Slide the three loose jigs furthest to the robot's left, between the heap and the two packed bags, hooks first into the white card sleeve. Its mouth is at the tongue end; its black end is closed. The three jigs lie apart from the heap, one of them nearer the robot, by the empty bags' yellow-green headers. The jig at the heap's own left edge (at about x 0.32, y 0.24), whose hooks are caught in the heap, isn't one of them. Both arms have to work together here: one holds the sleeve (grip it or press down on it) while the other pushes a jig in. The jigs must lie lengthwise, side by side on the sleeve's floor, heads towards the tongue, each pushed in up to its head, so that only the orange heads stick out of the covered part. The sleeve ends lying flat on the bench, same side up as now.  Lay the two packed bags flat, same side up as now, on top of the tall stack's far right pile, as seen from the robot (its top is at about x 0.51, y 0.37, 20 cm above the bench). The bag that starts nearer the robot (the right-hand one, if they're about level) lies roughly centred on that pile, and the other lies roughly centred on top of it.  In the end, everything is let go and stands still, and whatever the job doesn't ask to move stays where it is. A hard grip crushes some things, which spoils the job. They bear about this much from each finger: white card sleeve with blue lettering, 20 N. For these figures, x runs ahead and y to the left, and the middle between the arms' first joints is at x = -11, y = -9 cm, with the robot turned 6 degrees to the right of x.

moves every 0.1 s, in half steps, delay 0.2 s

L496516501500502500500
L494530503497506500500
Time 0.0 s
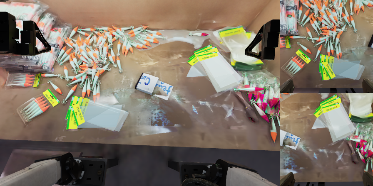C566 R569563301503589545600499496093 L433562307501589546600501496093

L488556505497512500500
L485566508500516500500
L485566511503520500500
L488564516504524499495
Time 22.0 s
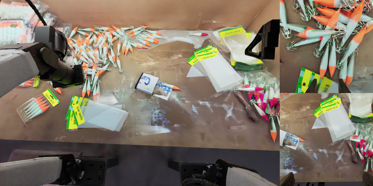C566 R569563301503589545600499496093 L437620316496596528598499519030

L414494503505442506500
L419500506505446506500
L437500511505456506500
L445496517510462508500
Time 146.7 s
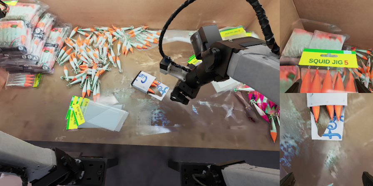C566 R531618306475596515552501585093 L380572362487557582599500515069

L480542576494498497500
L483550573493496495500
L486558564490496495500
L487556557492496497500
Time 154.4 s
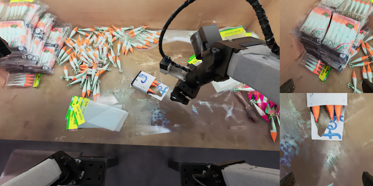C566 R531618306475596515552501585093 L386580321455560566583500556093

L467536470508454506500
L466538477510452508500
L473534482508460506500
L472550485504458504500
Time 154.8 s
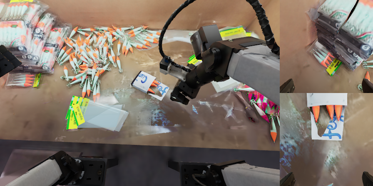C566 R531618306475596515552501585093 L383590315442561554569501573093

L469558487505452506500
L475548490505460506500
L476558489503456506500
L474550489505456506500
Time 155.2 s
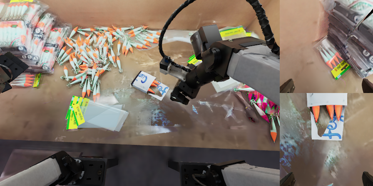C566 R531618306475596515552501585093 L380599314432560542554502584093

L476546489505458506500
L479544486504462504500
L482536484504466507500
L485530487503470506500
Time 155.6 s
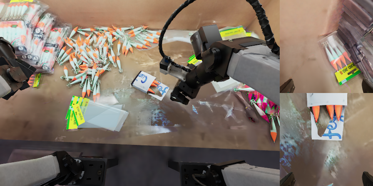C566 R531618306475596515552501585093 L378609314426560530539502592093

L488526487503474506500
L488520487501476504500
L488512490500480506500
L489510491500482506500
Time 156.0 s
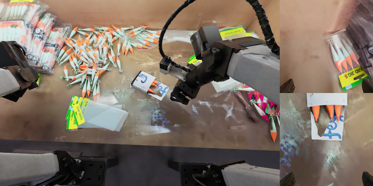C566 R531618306475596515552501585093 L376615313422559521527502596093

L490506495500484506500
L492506497501484507500
L490504498500486506500
L492500497500488506500
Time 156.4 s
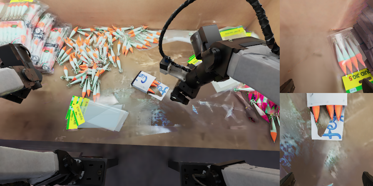C566 R531618306475596515552501585093 L376618313421559516521502598093

L493494495500492506500
L493490495500494506500
L495492494498494504500
L495492494498494504500
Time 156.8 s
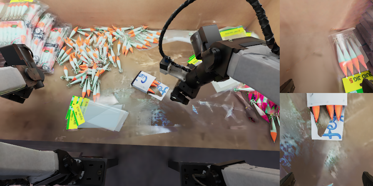C566 R531618306475596515552501585093 L375620313420558514518501598093

L495492494497494503500
L496494496497496503500
L497498494
L502502493
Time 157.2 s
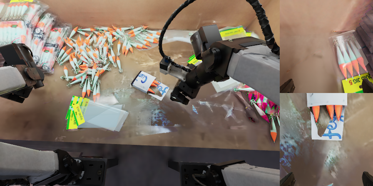C566 R531618306475596515552501585093 L374619313419557513516500599093

L502504496
L503504497
hold
hold
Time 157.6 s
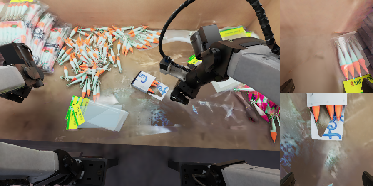C566 R531618306475596515552501585093 L374618312418557512515501599093

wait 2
L484510504
L469518507500498500500
L446530515
L428534522503496500500
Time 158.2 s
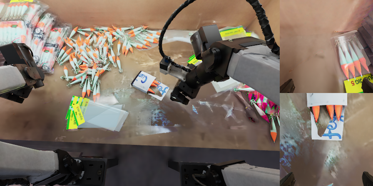C566 R531618306475596515552501585093 L374620312419557511515502599093

L437524523
L455530525507502502500
L472534523507506502500
L481540520506506500500
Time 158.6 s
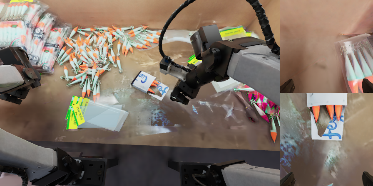C566 R531618306475596515552501585093 L365626313418558505510504599093

L487538515506506500500
L490524512506504500500
L494518508506504500500
L497518503
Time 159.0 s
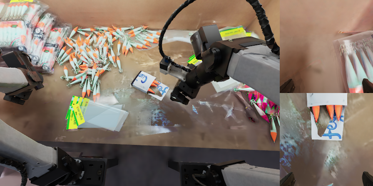C566 R531618306475596515552501585093 L363632315418557506510503599093

L497516500
L502516490497506497500
L505514482496506496500
L512516462496504496500
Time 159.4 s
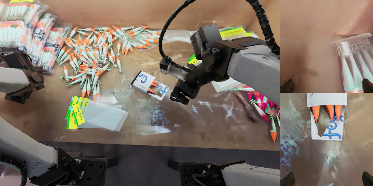C566 R531618306475596515552501585093 L362632316417555508510501600093

L518514446495504494500
L523514430493504493500
L525514426493506493500
L524512429493506493500
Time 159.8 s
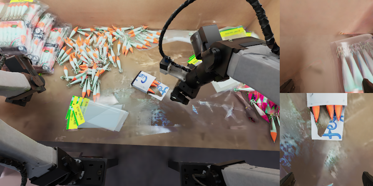C566 R531618306475596515552501585093 L363633312416554509510499600093

L524512432492508494500
L524512432492508494500
L524512432493508493500
L524512435493508493500
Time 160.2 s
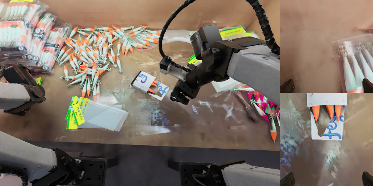C566 R531618306475596515552501585093 L366633302416554508509499600093

L526512436493508493500
L522512450495508494500
L520512460495508494500
L514512477495508494500
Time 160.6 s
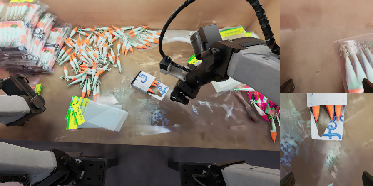C566 R531618306475596515552501585093 L369632293417555508509499600093

L512510484495508494500
L509504489495506494500
L509500489495506494500
L512478492495506494500
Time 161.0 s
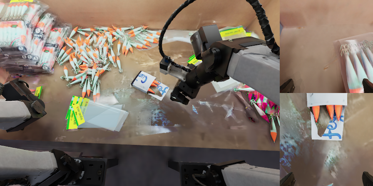C566 R531618306475596515552501585093 L370632290417555508509499600093

L510458496495504494500
L517448525496496496500
L523448552497486497500
L525468548497484497500
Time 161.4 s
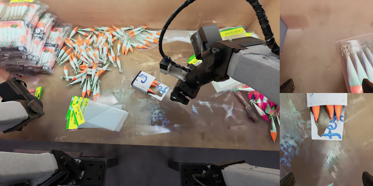C566 R531618306475596515552501585093 L371630289418556507509501600093

L528490531494476497500
L526508514492472494500
L522506515492472497500
L520498516496476498500
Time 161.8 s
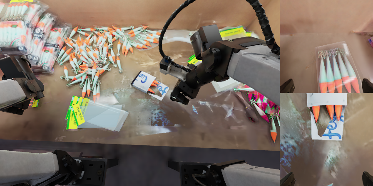C566 R531618306475596515552501585093 L374622302417556504505499600093

L517496506496478498500
L513500496494482500500
L510500496494484500500
L509502495494488500500
